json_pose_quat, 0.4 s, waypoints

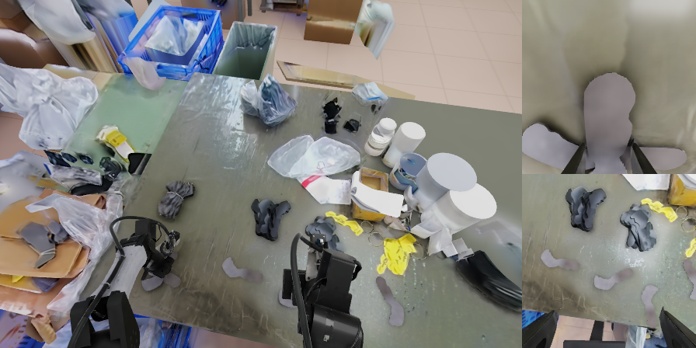R 278 -204 310, 49 0 -87, 2 -100 1, 92. L 333 261 16, 0 0 -100, -34 -94 0, 37. Camera 144 -96 963, 54 4 -84, 7 -100 0
{"right": {"position": [0.278, -0.204, 0.310], "rotation": [0.000, 0.968, 0.009, 0.252], "gripper": 0.092}, "left": {"position": [0.333, 0.261, 0.016], "rotation": [0.002, -0.985, 0.172, 0.000], "gripper": 0.037}}

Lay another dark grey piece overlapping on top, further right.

{"right": {"rotation": [0.001, 0.967, 0.009, 0.253]}, "left": {"position": [0.333, 0.242, 0.049], "rotation": [0.004, -0.978, 0.207, -0.001], "gripper": 0.026}}
